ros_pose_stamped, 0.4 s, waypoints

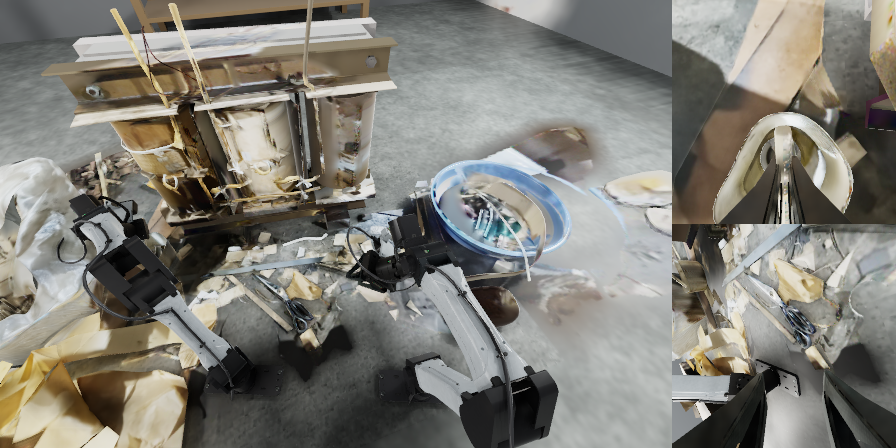R 205 -60 208, 16 68 -71, -9 -71 -70, 40. L 374 627 130, 52 21 -83, 37 -93 -1, 8. Camera -126 -25 829, 63 3 -78, 4 -100 -1
right_pose: {position: {x: 0.2045, y: -0.0602, z: 0.2081}, orientation: {x: -0.923, y: 0.070, z: -0.056, w: 0.374}}
right_gripper: {position: 0.0398}
left_pose: {position: {x: 0.3741, y: 0.6270, z: 0.1303}, orientation: {x: -0.940, y: -0.178, z: -0.287, w: 0.058}}
left_gripper: {position: 0.0079}

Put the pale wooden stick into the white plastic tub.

right_pose: {position: {x: 0.2044, y: -0.0602, z: 0.2081}, orientation: {x: -0.923, y: 0.070, z: -0.055, w: 0.374}}
right_gripper: {position: 0.0396}
left_pose: {position: {x: 0.3728, y: 0.6278, z: 0.0889}, orientation: {x: -0.947, y: -0.185, z: -0.258, w: 0.049}}
left_gripper: {position: 0.0000}
